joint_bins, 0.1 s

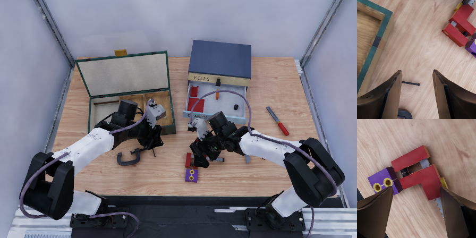R joints 38 89 46 -15 -24 -8, 216 -53 49, 12 62 -78, 82 -51 -27, 65. L joints -22 78 43 -14 32 18, 269 108 101, 31 -71 -64, -83 -53 19, 42. Camera -176 13 974, 52 2 -85, 1 -100 -1

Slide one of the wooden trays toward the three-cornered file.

134 129 133 121 140 142 206 130 130 132 122 119 121 91
